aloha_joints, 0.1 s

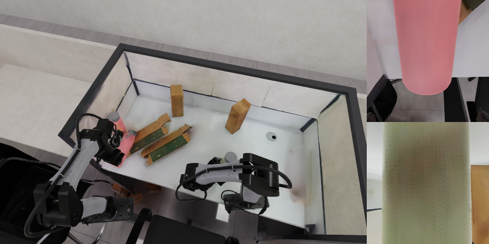R joints 74 93 51 -90 43 -36, 142 -226 126, 51 -66 -54, 79 61 0, 56. L joints -8 77 56 -68 -4 17, 216 295 111, 3 8 -100, -42 -90 -8, 82. Camera -118 -24 982, 50 -3 -86, -7 -100 -1
[-0.143, 1.351, 0.977, -1.186, -0.078, 0.297, 0.89, 1.294, 1.631, 0.884, -1.579, 0.745, -0.620, 0.61]

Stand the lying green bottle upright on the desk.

[-0.143, 1.351, 0.977, -1.186, -0.078, 0.297, 0.89, 1.348, 1.656, 0.869, -1.607, 0.751, -0.570, 0.16]
